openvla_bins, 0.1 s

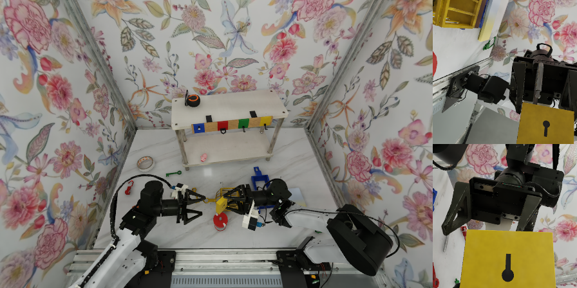R 35 209 675, -99 5 -11, 2 -81 -59, 54. L -58 233 692, 96 4 29, 18 -87 -47, 79. Camera 878, -1 -64 -77

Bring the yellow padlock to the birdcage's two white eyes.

128 128 128 128 128 128 37 128 129 126 128 130 127 220
